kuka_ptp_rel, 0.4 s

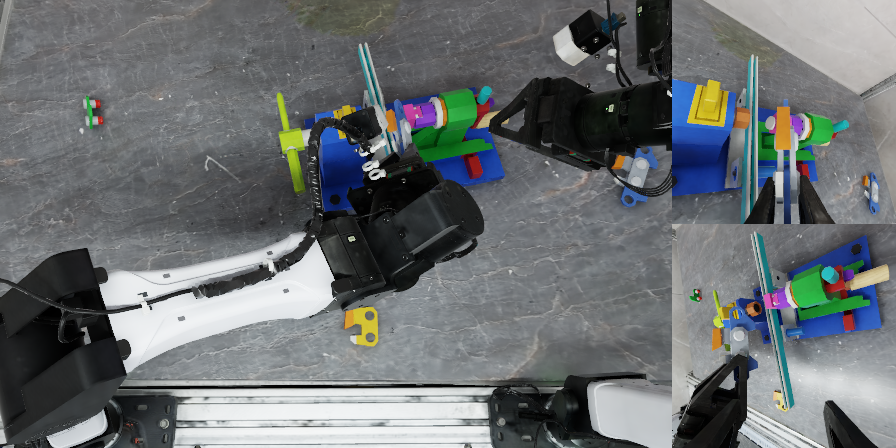R joints 3 81 79 -65 -30 15, 306 -206 235, 30 53 -80, -2 -83 -56, 60. L joints -67 107 76 -13 -47 -69, 304 -87 176, 86 -18 -48, 10 -86 50, 18. Camera 3 6 815, 32 -1 -95, -1 -100 1

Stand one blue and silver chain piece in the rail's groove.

R: PTP_REL {A1 -3.70, A2 -0.19, A3 3.04, A4 -4.25, A5 3.34, A6 -5.24}
R: GRIP(60.2)
L: PTP_REL {A1 -0.39, A2 5.40, A3 9.22, A4 -11.90, A5 -4.04, A6 -0.43}
L: GRIP(0.0)
